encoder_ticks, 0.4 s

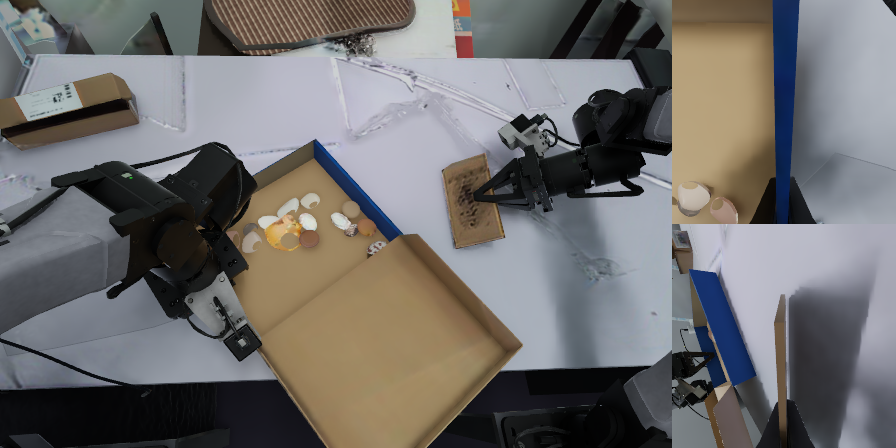R joints -13 118 72 -54 -52 -13, 347 -248 38, 7 80 -60, -4 -60 -80, 3. L joints -36 91 56 -53 -1 110, 221 158 45, 4 0 -100, -56 83 -2, 7. Camera 67 23 560, 42 -6 -91, -7 -100 4
1902,3386,2864,1437,1460,1895,3,1636,3079,2687,1447,2040,3294,7

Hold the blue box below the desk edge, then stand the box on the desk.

1898,3403,2829,1498,1404,1924,0,1642,3118,2676,1470,2055,3304,0
